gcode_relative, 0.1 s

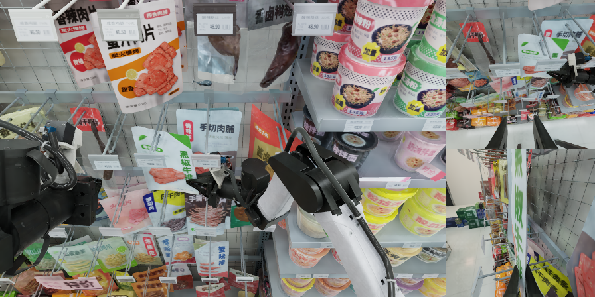R 417 100 1297, 29 96 -4, 96 -29 0, 4. L 218 242 1523, 84 -7 -54, -9 -100 0, 25. Camera -104 13 1908, 73 0 -68, 0 -100 0

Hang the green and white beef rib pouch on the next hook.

T1 G91 G1 X4.3 Y-0.5 Z-0.8 A0.2 B-0.2 C-1.7 S0.0
T2 G91 G1 X0.0 Y0.0 Z0.0 A0.0 B0.0 C0.0 S25.3
